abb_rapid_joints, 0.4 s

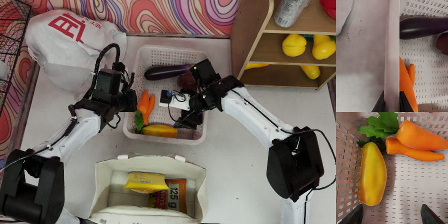R joints 32 125 100 -47 -31 -52, 370 22 85, -3 58 -82, 100 -3 -6, 70. L joints -14 100 62 -15 8 -16, 425 175 92, 55 -27 -79, -8 -96 27, 15. Camera 32 44 905, 39 1 -92, 4 -100 1
T_ROB_R: MoveAbsJ [31.8,124.9,99.9,-47.5,-30.6,-51.6], vmax, fine, tool0;
T_ROB_R: g_MoveTo 70.4;
T_ROB_L: MoveAbsJ [-14.4,99.9,62.5,-14.9,7.6,-16.1], vmax, fine, tool0;
T_ROB_L: g_MoveTo 14.8;

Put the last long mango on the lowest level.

T_ROB_R: MoveAbsJ [32.1,125.0,99.2,-50.2,-32.8,-52.1], vmax, fine, tool0;
T_ROB_R: g_MoveTo 71.5;
T_ROB_L: g_MoveTo 9.4;
